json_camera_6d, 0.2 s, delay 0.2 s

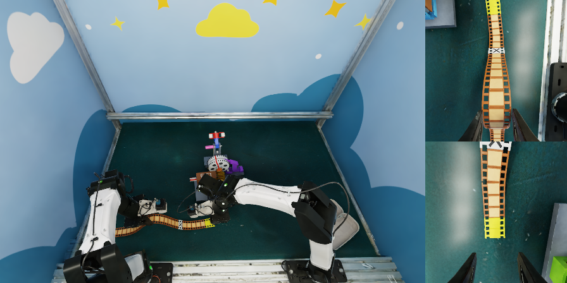R 4 295 845, -22 63 74, -16 -77 61, 50. L -227 277 778, 40 55 73, 9 77 -63, 34. Camera 906, 2 -63 -78
{"right": {"position": [0.004, 0.295, 0.845], "rotation": [-0.962, -0.020, -0.273, -0.159, -0.772, 0.615], "gripper": 0.050}, "left": {"position": [-0.227, 0.277, 0.778], "rotation": [0.910, -0.321, -0.261, 0.091, 0.770, -0.631], "gripper": 0.034}}

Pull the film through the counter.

{"right": {"position": [-0.010, 0.302, 0.856], "rotation": [-0.968, -0.020, -0.252, -0.146, -0.772, 0.619], "gripper": 0.050}, "left": {"position": [-0.226, 0.268, 0.772], "rotation": [0.901, -0.326, -0.287, 0.089, 0.786, -0.612], "gripper": 0.000}}
